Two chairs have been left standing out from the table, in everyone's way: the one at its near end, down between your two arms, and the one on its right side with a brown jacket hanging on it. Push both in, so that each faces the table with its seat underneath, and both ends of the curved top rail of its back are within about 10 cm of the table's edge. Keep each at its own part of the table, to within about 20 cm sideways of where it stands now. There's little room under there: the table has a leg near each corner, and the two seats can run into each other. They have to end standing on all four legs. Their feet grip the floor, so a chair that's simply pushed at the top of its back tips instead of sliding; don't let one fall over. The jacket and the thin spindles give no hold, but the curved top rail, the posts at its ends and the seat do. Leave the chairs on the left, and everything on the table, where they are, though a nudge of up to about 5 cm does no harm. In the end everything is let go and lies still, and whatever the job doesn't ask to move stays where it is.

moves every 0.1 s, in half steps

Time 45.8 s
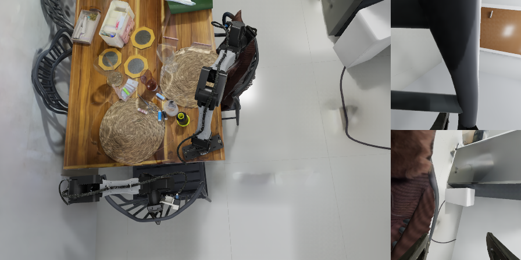C575 R538760430550556566550419531069 L426777208512526404517404476018

L519604602551484484490
L517606601551484484490
L519610596553484484490
L520610594553484484490
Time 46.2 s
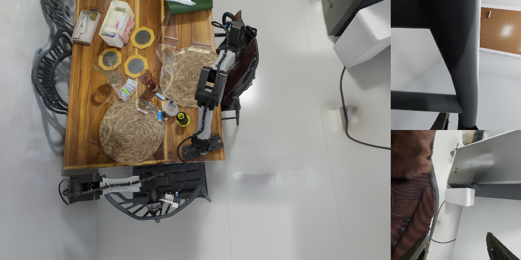C575 R538760430550556566550419531069 L426776211512525404517404478018

L520612590553484484490
L520612588553484484490
L520614588553484484490
L520614588553484484490
L520612594555484482490
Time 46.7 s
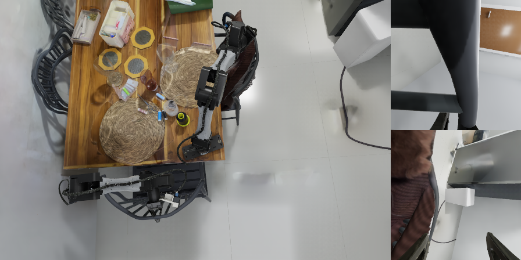C575 R538760430550556566550419531069 L426776211512524404517404478018

L520612594555484482490
L520614594555484484490
L520614592555486484490
L520614590555486484490
